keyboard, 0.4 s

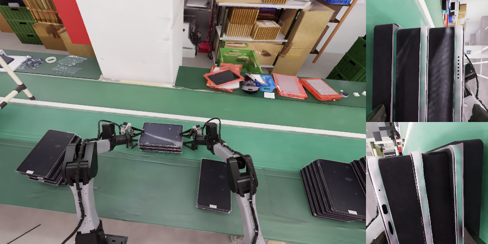R 26 813 575, -93 28 23, 25 96 -15, 78. L -217 806 581, 89 25 38, 26 -97 3, 93. Camera 890, 2 75 66, 100 -3 0

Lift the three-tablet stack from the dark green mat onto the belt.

R> d2 f3 w6 k1 x6 L> f3 w9 x1
